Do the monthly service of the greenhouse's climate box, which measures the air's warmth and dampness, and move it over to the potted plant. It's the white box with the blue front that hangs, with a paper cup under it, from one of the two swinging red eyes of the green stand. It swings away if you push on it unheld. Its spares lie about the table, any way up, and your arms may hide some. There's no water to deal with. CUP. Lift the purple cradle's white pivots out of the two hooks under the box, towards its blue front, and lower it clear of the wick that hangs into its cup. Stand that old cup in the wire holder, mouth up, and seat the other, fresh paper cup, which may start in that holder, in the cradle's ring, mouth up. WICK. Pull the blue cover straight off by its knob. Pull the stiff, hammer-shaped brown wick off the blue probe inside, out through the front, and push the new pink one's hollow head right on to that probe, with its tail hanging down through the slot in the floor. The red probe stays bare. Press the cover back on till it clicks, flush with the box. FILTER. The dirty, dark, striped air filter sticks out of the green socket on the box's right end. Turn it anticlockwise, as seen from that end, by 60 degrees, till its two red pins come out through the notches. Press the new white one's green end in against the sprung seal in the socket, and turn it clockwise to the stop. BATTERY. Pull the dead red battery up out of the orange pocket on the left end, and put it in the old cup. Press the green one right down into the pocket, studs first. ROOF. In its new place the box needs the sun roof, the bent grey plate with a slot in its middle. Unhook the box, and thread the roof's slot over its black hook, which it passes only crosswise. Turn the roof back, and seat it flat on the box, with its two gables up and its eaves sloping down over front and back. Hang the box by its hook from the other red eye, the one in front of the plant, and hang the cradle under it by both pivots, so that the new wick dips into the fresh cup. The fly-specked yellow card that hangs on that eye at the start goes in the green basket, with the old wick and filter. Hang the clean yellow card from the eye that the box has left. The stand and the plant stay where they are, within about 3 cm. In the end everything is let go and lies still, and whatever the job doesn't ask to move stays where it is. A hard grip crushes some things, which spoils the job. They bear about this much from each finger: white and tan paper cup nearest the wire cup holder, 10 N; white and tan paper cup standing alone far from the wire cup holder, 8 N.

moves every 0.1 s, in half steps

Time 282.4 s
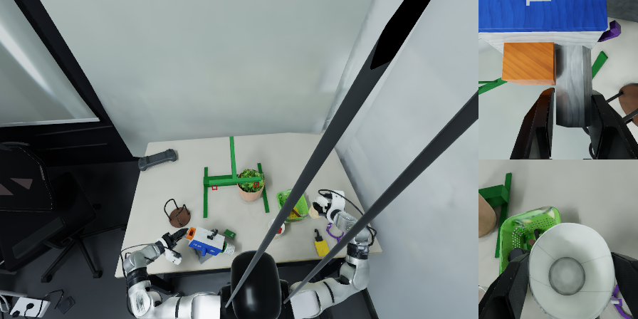C552 R585715355486563577599516506066e587695282 L446727326561541568455588488024e428699263

R568514495494520500500
R573518494496522498500
R591518490495528494500
R568510492496520496500
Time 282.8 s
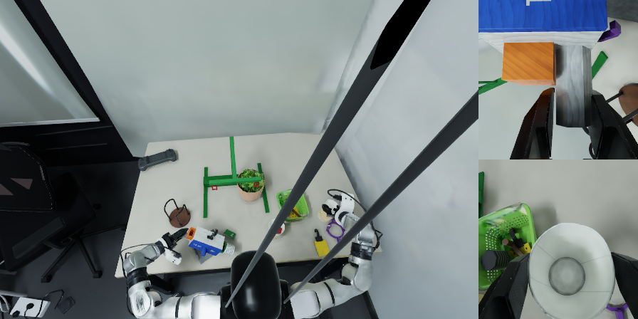C552 R596719354495566575599515494066e588693281 L446727326561541568455588488024e428699263

R567508491498524491500
R564504491501526489500
R567502491501530486500
R547496495503520492500
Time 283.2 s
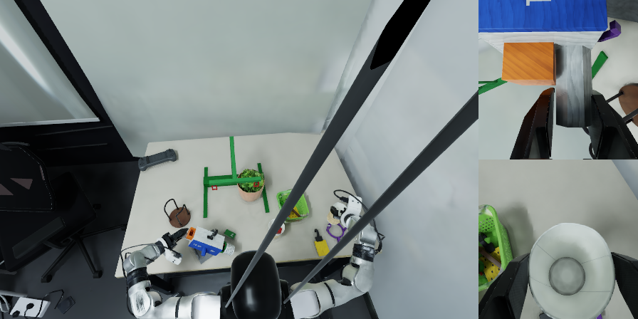C552 R605722352508568573598509481066e588693280 L446727326561541568455588488024e428699263

R536498489503524492500
R531500483505528490500
R522494483506526492500
R513482494509516495500
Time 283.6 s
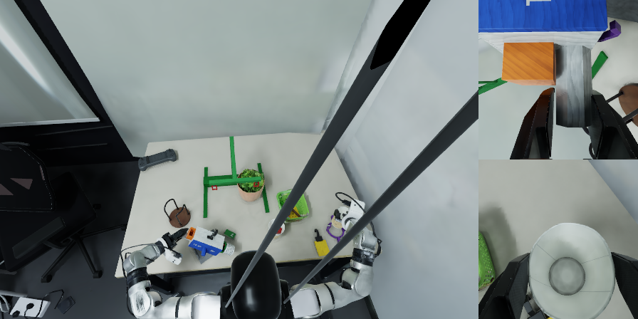C552 R610724348522568570595503468066e588697278 L446727326561541568455588488024e428699263

R512482495509516495500
R509490492506516495500
R508494488506518495500
R509490486506518495500
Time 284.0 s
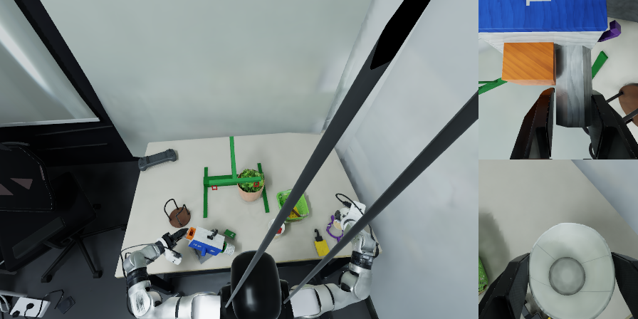C552 R611724346531566569591500459066e588700276 L446727326561541568455588488024e428699263

R509490486506518495500
R508488490506514495500
R504488496506508497500
R504490499
